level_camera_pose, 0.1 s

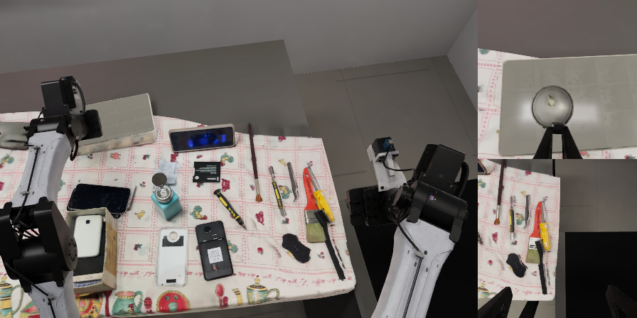R 261 734 308, -8 88 47, 99 0 16, 94. L -383 865 564, -11 81 58, 98 -1 19, 12. Camera 958, 0 88 47, 100 0 0
R565684327492588547599500516094 L404716391489581558598499519012

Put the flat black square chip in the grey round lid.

R565683327492588547599500516094 L403721395488578561598500519005
